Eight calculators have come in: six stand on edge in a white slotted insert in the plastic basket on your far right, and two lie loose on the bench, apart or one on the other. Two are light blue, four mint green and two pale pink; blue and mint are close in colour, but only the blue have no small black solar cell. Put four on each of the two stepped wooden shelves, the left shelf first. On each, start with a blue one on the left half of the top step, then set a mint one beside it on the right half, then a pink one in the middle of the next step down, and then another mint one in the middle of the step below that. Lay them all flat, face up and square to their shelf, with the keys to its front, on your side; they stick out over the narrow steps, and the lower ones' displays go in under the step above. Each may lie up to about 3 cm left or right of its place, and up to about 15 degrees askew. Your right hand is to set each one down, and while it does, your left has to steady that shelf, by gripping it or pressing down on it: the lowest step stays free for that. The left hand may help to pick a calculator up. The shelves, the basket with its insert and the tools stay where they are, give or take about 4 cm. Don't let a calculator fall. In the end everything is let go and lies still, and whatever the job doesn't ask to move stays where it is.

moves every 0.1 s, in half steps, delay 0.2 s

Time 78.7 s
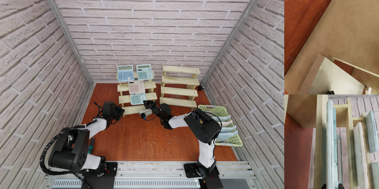C552 R511669367423508564498401510011 L473683350539561569530420553000

R499504497515496502490 L480590438459492510500
R499506497512496500490 L480590438459492510500
R499504497509496501490 L480590438459492510500
R499502497507496500490 L478590437459492510500
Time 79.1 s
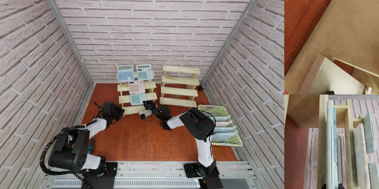C552 R510670367423504564499400504011 L473683350539561569530420553000

R499500497504496500490 L478590437459492510500
L480590438459492510500
L480590438459492510500
L480590438459492510500
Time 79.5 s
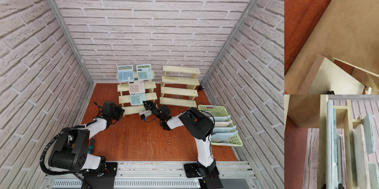C552 R510670367423503563499400503011 L473683350539561569530420553000

L480590438459492510500
L478590437459492510500
L480590438459492510500
L478590437459492510500
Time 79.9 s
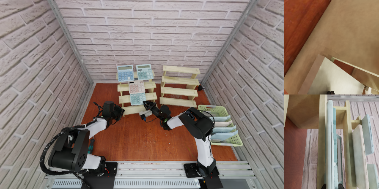C552 R510670367422502563499400502011 L473683350539561569530420553000

L478590437459492510500
L478590437459492510500
L480590438459492510500
L480590438459492510500
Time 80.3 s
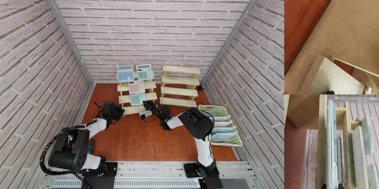C552 R510670367422502562499400501011 L473683350539561569530420553000

R502504501500502500535 L480590438459492510500
R502502501500502500535 L480590438459492510500
R502504501498502499526 L478590437459492510500
R500516500495500497500 L480590438459492510500
R500518500494500494500 L480590438459492510500
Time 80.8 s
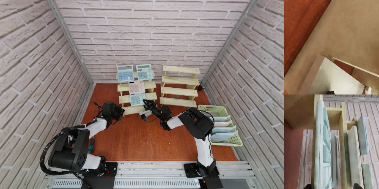C552 R510668367422499562501400499044 L473683350539561569530420553000

R500518500494500494500 L480590438459492510500
R500518500493500496500 L478590437459492510500
R502514497491500495500 L478590437459492510500
R505510491491500495500 L479592435459492510500
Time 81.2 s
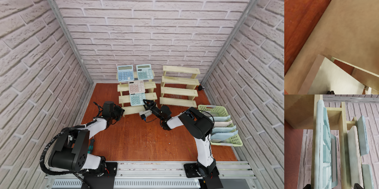C552 R510668367422500562500400499044 L473683350539561569530420553000

R515498476489502491500 L481584436460492508500
R525484459489502491500 L480576438461492509500
R542480439484504488500 L483552445465492507500
R553478429481506486500 L486530451468494506500
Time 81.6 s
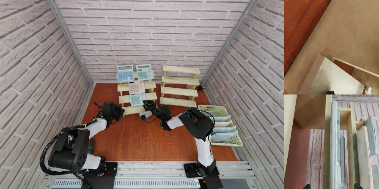C552 R512672364422508562495400506044 L473683350539561569530420553000

R570500433470512479500 L487496464477494507500
R581522442462518474500 L491466480487496506500
R596536458455526470500 L501426498504498509500
R611546472451532465500 L511388516522500514500
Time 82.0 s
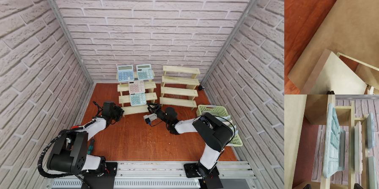C552 R522668355426520564487402516044 L473683347538567564531426560000

R628554480449538461500 L535366527534508525500
R636562478448542459500 L549366528535512535500
R638568467446542455500 L574396529525518546500
R638564463446542455500 L587426530517518553500
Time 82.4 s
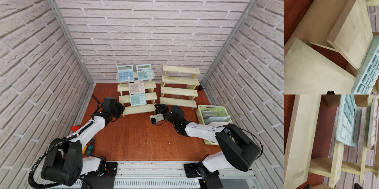C552 R539669353443543570477410537044 L479666350536562570540422548000

R638546458448542454495 L606464530508518556500
R639528454450542455495 L616496529499516556500
R638514440450540455500 L624510525497512550500
R638506428450540455500 L629508523502510543500
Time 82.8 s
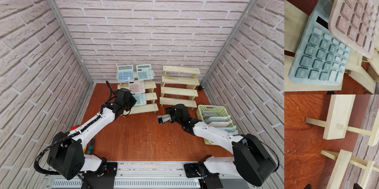C552 R559675349469569566470427562041 L500656355533564569564431533000

R639496412451540458500 L629504528507508535500
R641490401451542458500 L630502538513506529500
R641482390451544458500 L621516551516506527500
R641476382451546458500 L614530563519506526500
